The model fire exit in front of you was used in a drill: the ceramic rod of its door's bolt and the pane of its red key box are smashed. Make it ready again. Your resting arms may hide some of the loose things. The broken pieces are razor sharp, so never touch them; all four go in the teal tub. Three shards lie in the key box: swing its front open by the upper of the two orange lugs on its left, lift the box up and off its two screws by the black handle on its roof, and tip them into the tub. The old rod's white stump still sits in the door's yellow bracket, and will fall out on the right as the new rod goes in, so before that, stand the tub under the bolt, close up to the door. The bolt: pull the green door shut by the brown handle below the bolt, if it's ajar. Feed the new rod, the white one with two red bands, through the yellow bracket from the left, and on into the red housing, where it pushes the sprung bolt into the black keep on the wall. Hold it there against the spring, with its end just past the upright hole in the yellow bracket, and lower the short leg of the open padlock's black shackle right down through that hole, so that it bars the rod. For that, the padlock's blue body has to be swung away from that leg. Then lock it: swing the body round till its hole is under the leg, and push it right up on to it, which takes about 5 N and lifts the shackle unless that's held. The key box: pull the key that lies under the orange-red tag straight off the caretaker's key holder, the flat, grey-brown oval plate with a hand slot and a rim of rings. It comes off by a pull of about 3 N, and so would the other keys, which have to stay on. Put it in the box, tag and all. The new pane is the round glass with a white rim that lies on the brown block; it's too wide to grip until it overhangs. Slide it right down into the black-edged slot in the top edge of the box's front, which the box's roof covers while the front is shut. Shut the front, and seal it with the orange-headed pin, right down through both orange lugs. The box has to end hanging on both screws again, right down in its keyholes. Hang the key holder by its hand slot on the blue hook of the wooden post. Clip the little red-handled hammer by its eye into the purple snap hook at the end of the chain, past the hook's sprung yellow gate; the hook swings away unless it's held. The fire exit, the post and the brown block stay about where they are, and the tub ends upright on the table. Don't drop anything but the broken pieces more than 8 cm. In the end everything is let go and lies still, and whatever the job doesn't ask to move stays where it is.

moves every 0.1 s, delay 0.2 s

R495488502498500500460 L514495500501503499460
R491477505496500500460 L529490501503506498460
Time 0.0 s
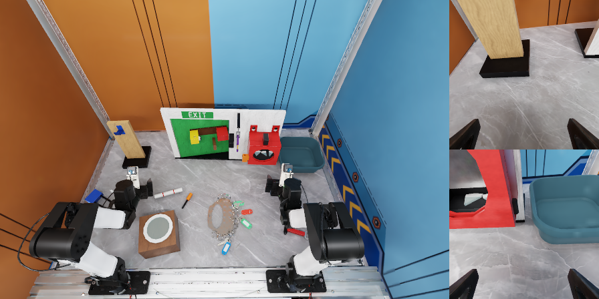C550 R557703380501539592600505496095 L401705379486542589599515509094

R486463509496500500469 L540484502504509497471
R489462510498501500490 L534481502505507497492
R492469506494502500495 L531478503507506496500
R493477502490503500500 L534477505507506495500
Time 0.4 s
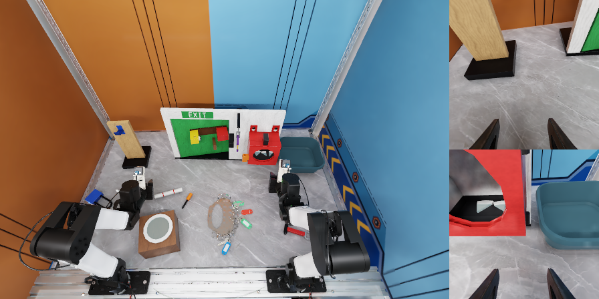C550 R552692382499540592600504500046 L412704378495542591599514499048

R491470503490503500500 L541475506508508495500
R493471503493503500500 L533475507508506495500
R494470502493504500500 L533473508509506495500
R494471501492504500500 L535473508509506494500
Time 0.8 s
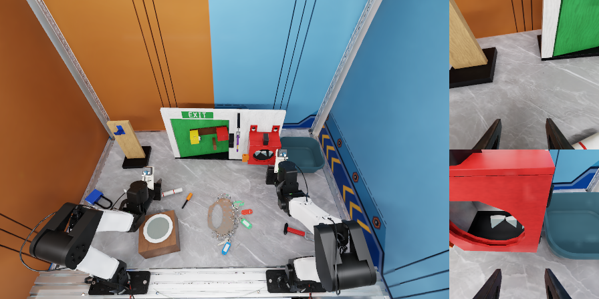C550 R549685385498546589600504500046 L423702378504540592599511491048

R491465502492504500500 L542471509510507494500
R493468502495503500500 L536473509509506494500
R494470501494504500500 L535476509509506494500
R495473500492504499500 L537478508509506494500
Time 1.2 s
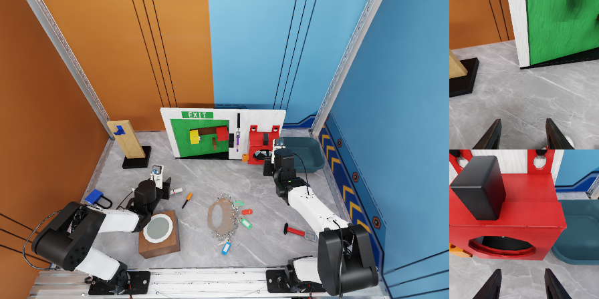C550 R545675387499551586600503500046 L435698378513536592598509483048

R492466503492503499500 L543477508509508493500
R494472502494503500500 L537477508509507493500
R494476501492504500500 L536475509509507493500
R493478499491504499500 L540476508510507493500
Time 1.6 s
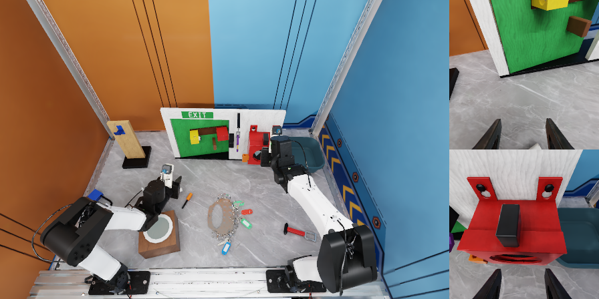C550 R542664389499555584600502500046 L446697379522532592596507475048

R490470503490503499500 L547476508510509492500
R494474501493503499500 L539478506509508493500
R500486497495504499500 L537477507509507492500
R504500493495504499500 L540476506509508492500
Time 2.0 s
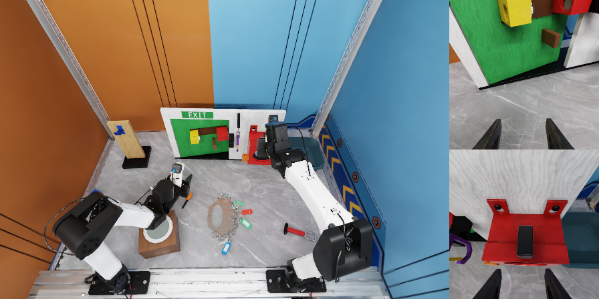C550 R538654391499560580600502500046 L459695380531527591594506466048

R504505494496504499500 L548476507510510492500
R503500497498503500500 L541478505509509493500
R502497499 L540479504509509492500
R502496500 L542480504509510492500
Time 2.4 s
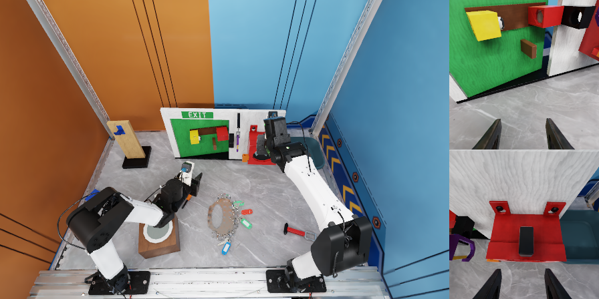C550 R538655390501564577600501499046 L470693381538522590591504460048

R501495501 L550479504509511492500
R500495501 L542480502508510493500
R500496501 L542480502509510493500
L543482502509511493500
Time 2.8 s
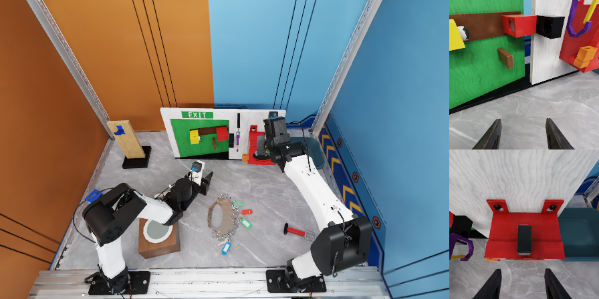C550 R539655390502564577600501497046 L483692382547516587588502452048

L550484503510512493500
L542484500509511494500
L542483500509511494500
L541483502509510494500
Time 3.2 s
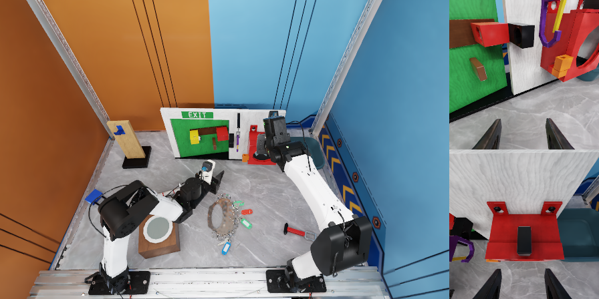C550 R539655390502564577600501496046 L495692383555511582583501444048

L544483504509510494500
L539486501508510495500
L531486505507508496500
L523485509506505496500
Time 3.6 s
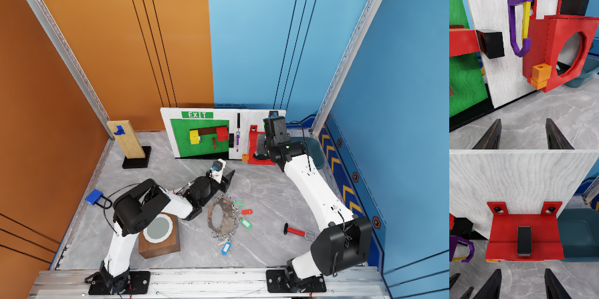C550 R539655390502564577600501496046 L505692385561506579579500439048

L519485511506504497500
L516488509505503498500
L513492508503503499500
L512495507503503500500
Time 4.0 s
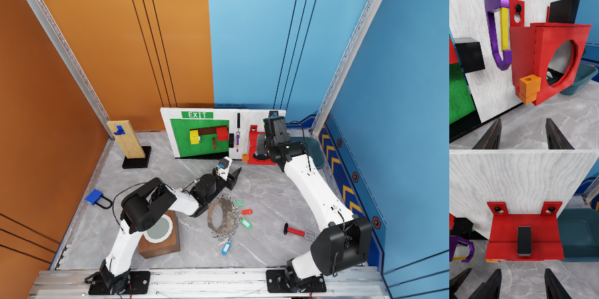C550 R539655390502564577600501496046 L511689388564501577577500436048

L512496507502502500500
L511496507502502500500
L511496507
L508496505
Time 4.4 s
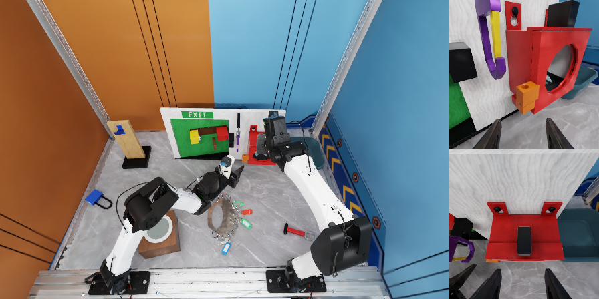C550 R539655390502564577600501496046 L514689390564501577577500436048

L506496503
L505496502
L505495502502502500500
L505495502502502500500
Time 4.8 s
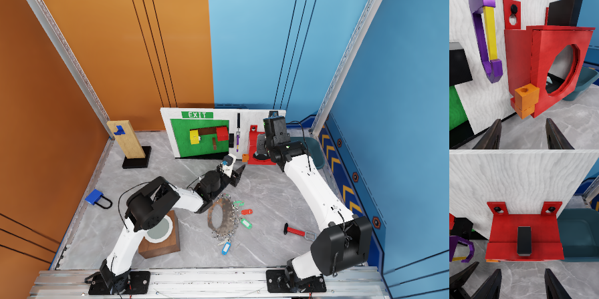C550 R539655390502564577600501496046 L515689390564501577577500436048

L504495501
L502497501
hold
hold
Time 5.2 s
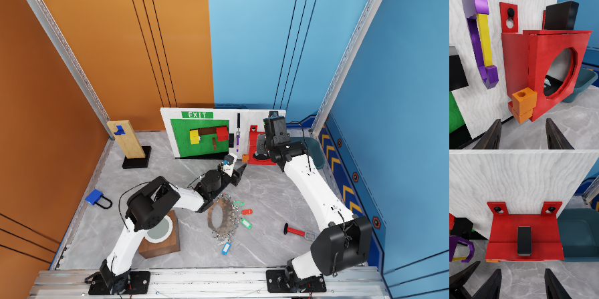C550 R539655390502564577600501496046 L516688391565500576576501435048

hold
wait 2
L504499503
L510498506501500500500
L514497509
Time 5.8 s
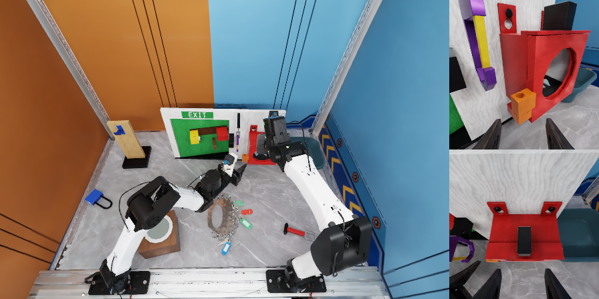C550 R539655390502564577600501496046 L516688391566500575575501434048

L515498510
L514500509
L515500509500500500500
L510502505
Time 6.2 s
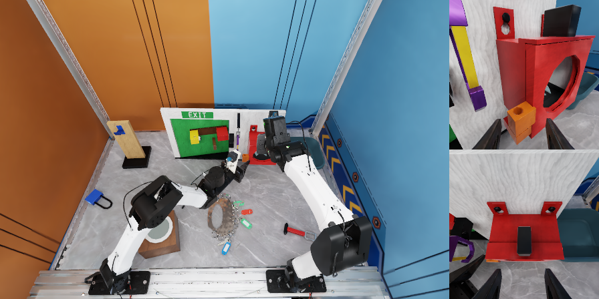C550 R539655390502564577600501496046 L521686395566498575576502434048

L506503501
L504504492
L504502485
L506502471
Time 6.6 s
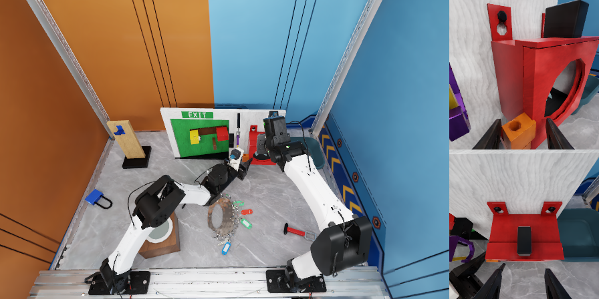C550 R539655390502564577600501496046 L523687397566498576576502434048

L508502458
L506497463
L511496458
L515495454
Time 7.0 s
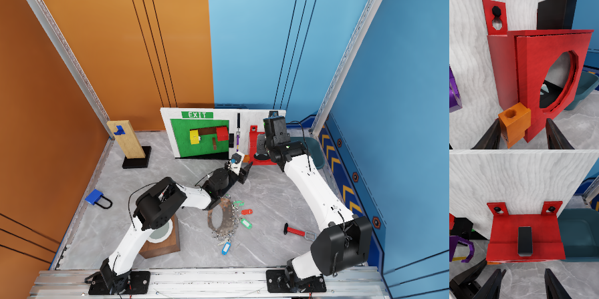C550 R539655390502564577600501496046 L523689391564498577577502436048

L514494458
L518488456
L519481456501501497500
L514479465501500496500
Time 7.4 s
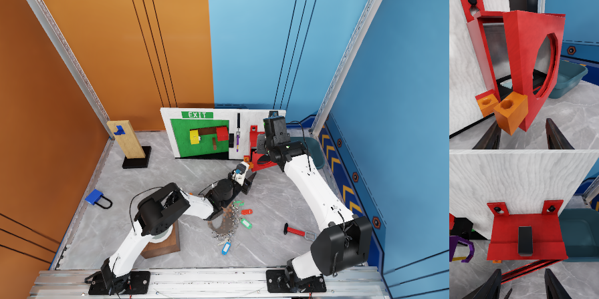C550 R539655390502564577600501496046 L528693379565502576576504435048

L518478464501500496500
L521478465501500496500
L516478473501499496500
L523478472501499496500
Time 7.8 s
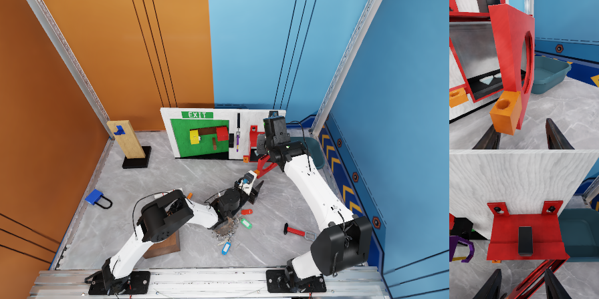C550 R539655390502564577600501496046 L534693370566502576575504434048

L528479473501499496500
L524482479501499496500
L527490479
L526501482
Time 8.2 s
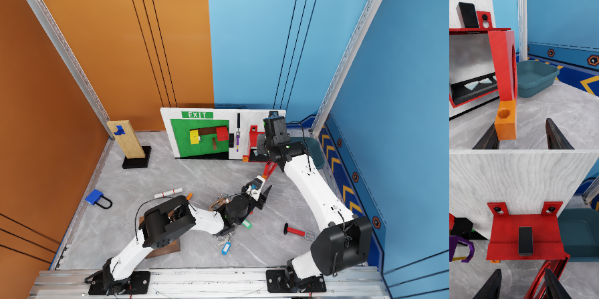C550 R539655390502564577600501496046 L543686362566498575575502434048

L527504484
L519504486
L516504488
L514504490
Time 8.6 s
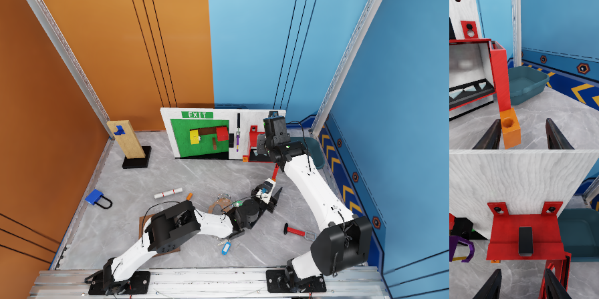C550 R539655390502564577600501496046 L550686359565497576576501435048

L516504490
L515504490
L513504490
L512504490
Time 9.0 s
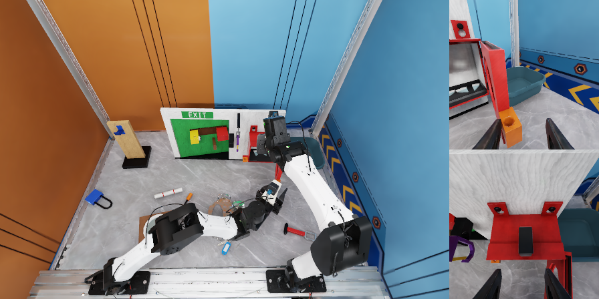C550 R539655390502564577600501496046 L554686359565497576576501435048

L512504490
L512504490
L510504490
L507504490
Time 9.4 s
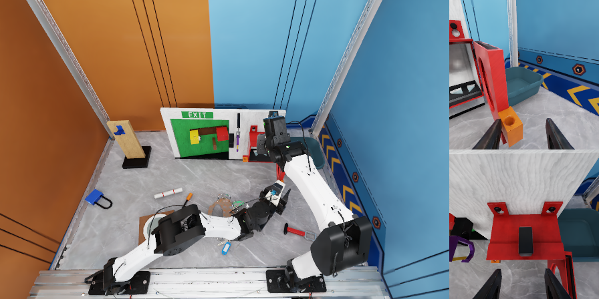C550 R539655390502564577600501496046 L557686358565497576576501435048

L505504491
L504504491
L505504491
L504504491
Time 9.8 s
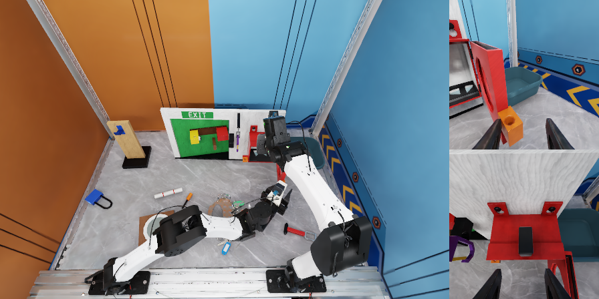C550 R539655390502564577600501496046 L558686358565497576576502435048

L503503494
L501502497
hold
hold
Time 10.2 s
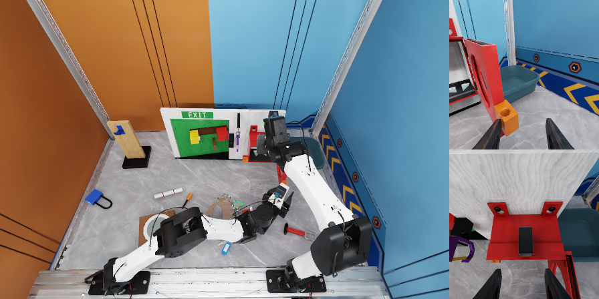C550 R539655390502564577600501496046 L559687355565498576576502435048

hold
R503508509 L490501490499500500488
R506516518 L480502479499500500488
R505521525500499500500 L467504474494497501493
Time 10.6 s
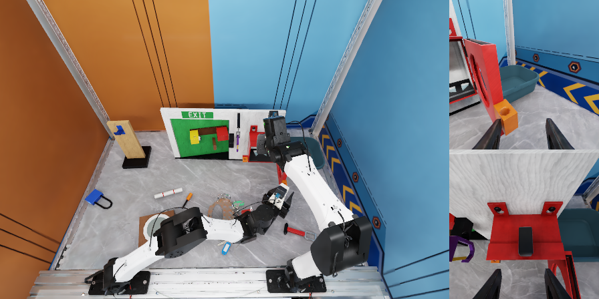C550 R538655391502563577600501496046 L558690354565500576576504435040

R506523526 L460489475489494499500
R502516517 L468466488491492493500
R501514516 L466463498488489492500
R501514517 L462477502483487496500
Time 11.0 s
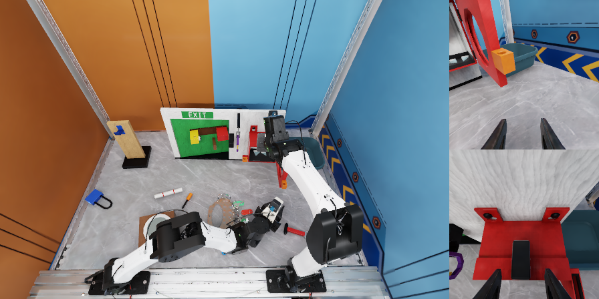C550 R540661398502564577600501496046 L550695345565512575576504435037

R502513513 L453497501478485502500
R502511508 L450505500476484504500
R501504502 L448506501475483505500
L445509500474483506500
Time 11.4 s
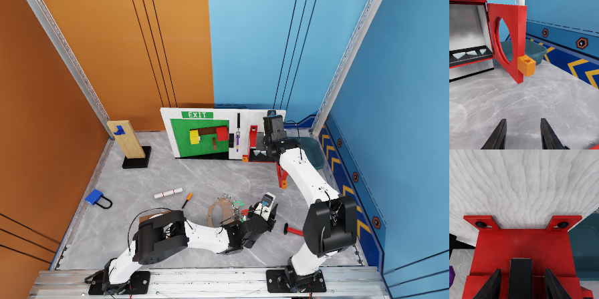C550 R540664402501564577600501497046 L539693344556527579583494444037

R501502499 L443512499474483507500
R501502499 L442514497474483508500
R501503499 L440516497474483509500
R502503498 L440517498474483509500
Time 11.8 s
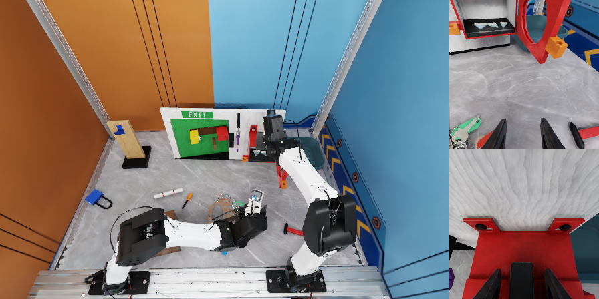C550 R540664402501563577600502497046 L529695342545546576588487455037

R502504498 L441513497474483509500
R501503498 L443508495474483508500
L445504494475484507500
L445503493475484506500
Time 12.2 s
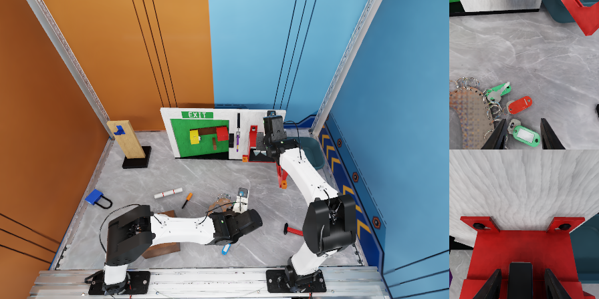C550 R540665402501564577600501497046 L514702341529569567595488471037

L444503492475484507500
L445504491475484507500
L448502490477485507500
L453501490479487507500
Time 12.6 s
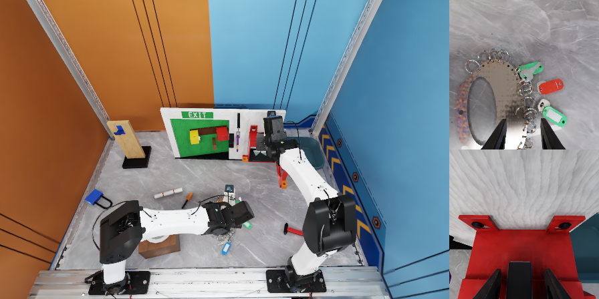C550 R540665402501564577600501497046 L499706339514586549599490489037

L459498490482488506500
L470494493488491504500
L473494494490492503500
L475493495492493503500
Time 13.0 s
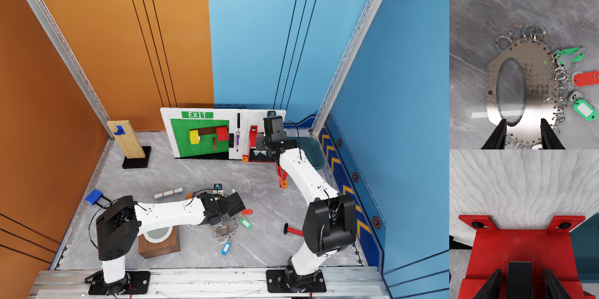C550 R540665402501564577600501497046 L491709337506593535600495498037

L476492496493493502500
L476491497494493503500
L477491497494493503500
L477492497494494503500
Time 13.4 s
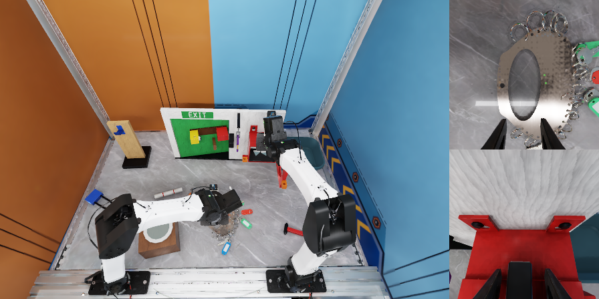C550 R540665402501564577600501497046 L487709335503596528600496502037

L478492498494494503500
L479492498495494502500
L482491498497495502500
L485490498499495502500
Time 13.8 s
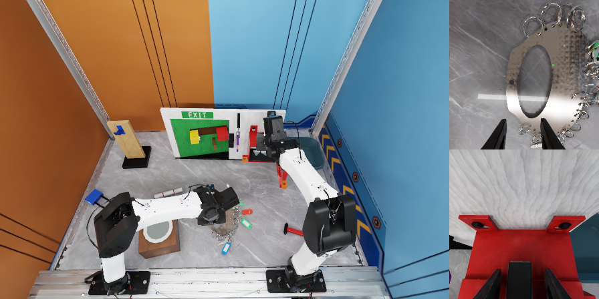C550 R540665402501564577600501497046 L484710335500597522600498505037

L486490499499496502500
L487490499500496502500
L487490499500496501500
L488489500500496501500
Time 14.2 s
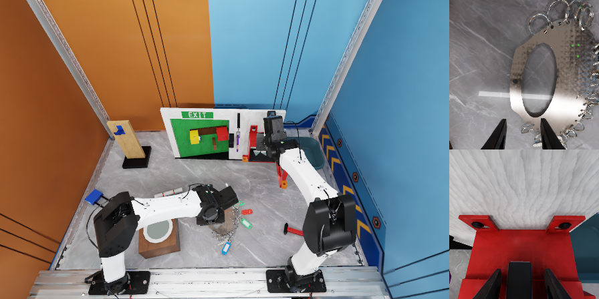C550 R540665402501564577600501497046 L484710334500598521600499506037

L489491501500497501500
L491495500500497502500
L494500500
L497502500
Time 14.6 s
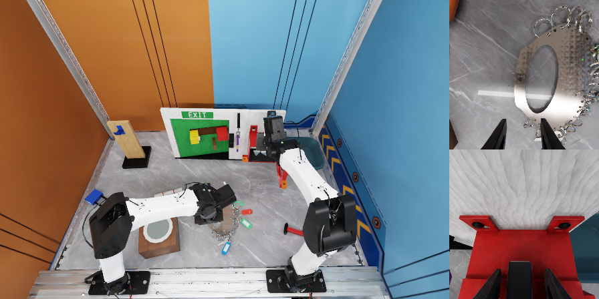C550 R540665402501564577600501497046 L481707335500598521600499509037

hold
hold
hold
hold
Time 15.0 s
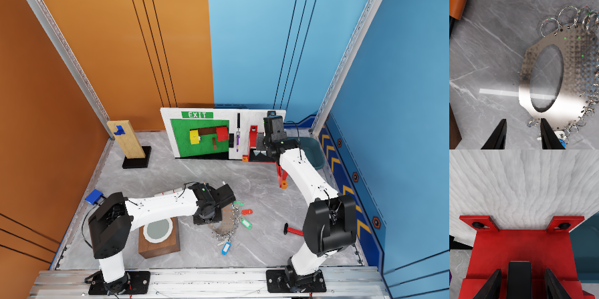C550 R540665402501564577600501497046 L481707334498598521600500510037

hold
R500500500500499500460
R500500500500499500460
R500500499500499500474
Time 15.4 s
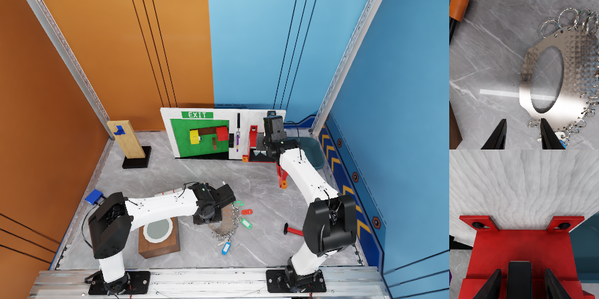C550 R540665402501564577600501498023 L481707335498598521600500510037

R502501499500500499481
R502501499500500499481
R502501499500500499481
R502501499
R502501499
R502501499
hold
R502499500
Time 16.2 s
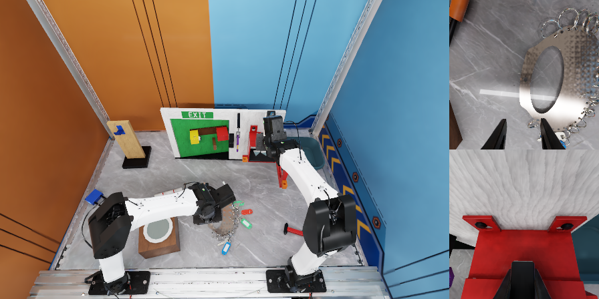C550 R540665402500563577600502498020 L481707335498598521600500510037

R502496502
R502494502
R501492502
R502489502
R502487502
R501487502
R501487502
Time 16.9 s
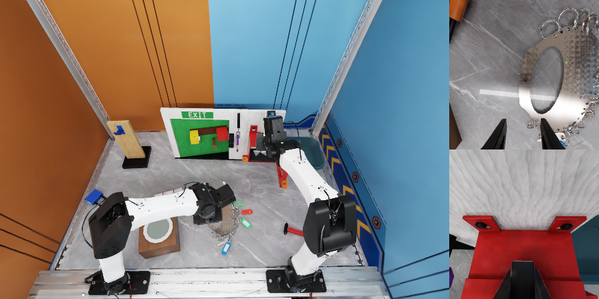C550 R540665402500563577600502498020 L481707335498598521600500510037

R501487502
R501488502
R501488502
R501487502
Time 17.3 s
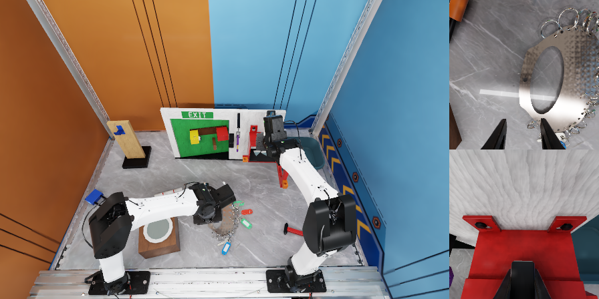C550 R540665402500564577600501499020 L481707335498598521600500510037

R501488502
R501488502
R501487502
R501488502
R501487502
R501488502
R501488502
R500490501
R498492500
R498494500
R497496500500501501490
R497497499
R496500499
R497499499
R497499499
R499497500
R500495501500502501490
R500493502
R499491503
R498489502
R496487501
R496487501
R497487501
R499487501
R499487501
R498487501
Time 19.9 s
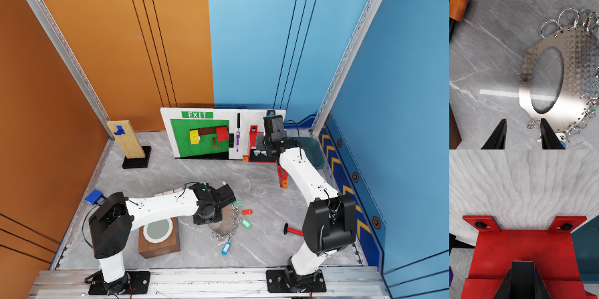C550 R540665402500564577600501499020 L481707335498598521600500510037

R498487501
R498487501
R498488501
R498487501
R498487501
R498487501
R498487501
R498487501
R499489501
R499491501
R499493500
R498495500
R498498500500501501490
R498500499
R498499499
R497499499
R499498500
R500496501499502501490
R500494502
R500493503
R500491504
R499489504
R498488503
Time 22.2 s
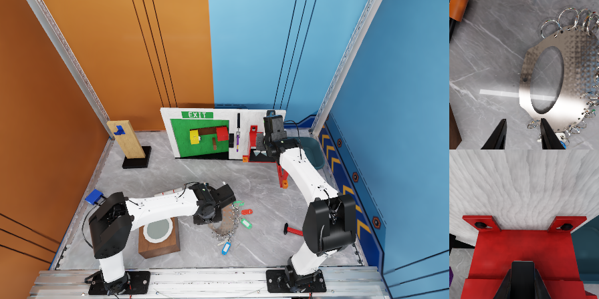C550 R540665402501564577600501499020 L481707335498598521600500510037

R497487502
R497487502
R497487502
R498487502
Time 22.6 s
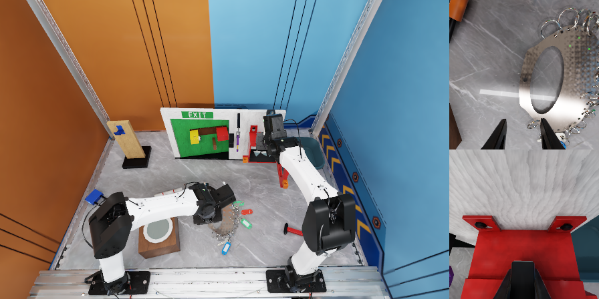C550 R540664402501565576600501499020 L481707335498598521600500510037

R498487503
R498487503
R497487502
R497487502
R497487503
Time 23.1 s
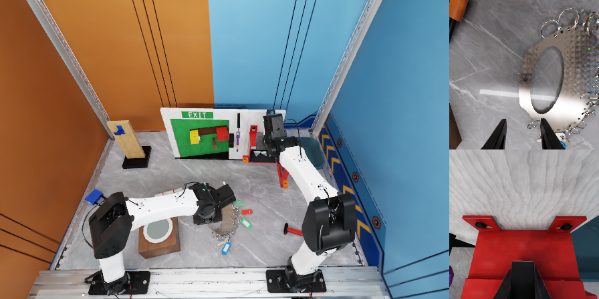C550 R540664402501565576600501499020 L481707335498598521600500510037

R498487503
R498487503
R498487503
R497487503
R497487502
R497490502
R498492501
R498494501502502501490
R498496500502502501490
R498499500503502501490
R499501499503503501490
R499500499502503501490
hold
R500497500
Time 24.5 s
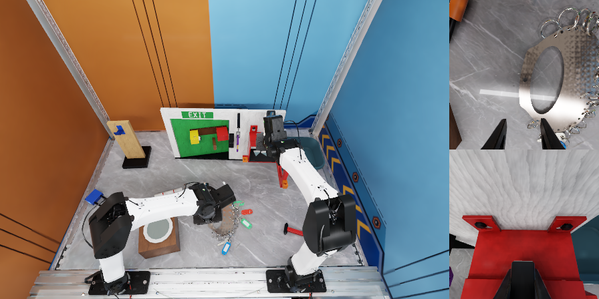C550 R540665402501563577600501498020 L481707335498598521600500510037

R502494500500503500490
R502492501500503500490
R501490501
R499487500
R497485500
R498485500
R499485500
R499485500
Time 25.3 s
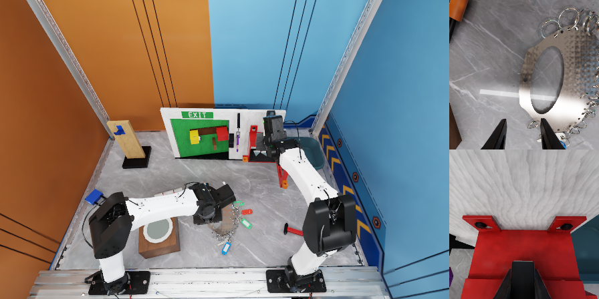C550 R540665402501564577600501498020 L481707335498598521600500510037

R499486500
R499485500
R499485500
R499485500
R499485500
R499485500
R499485500
R499485500
R499485500
R499485500
R501488500
R502490500
R502492500
R500495500500502501490
R500497500
R499499500
R500499500
R499499499
R500497500
R500495501
R500493502
R500491503
R498488502
R497486501500501501490
R497486501
R497487501
R497487502
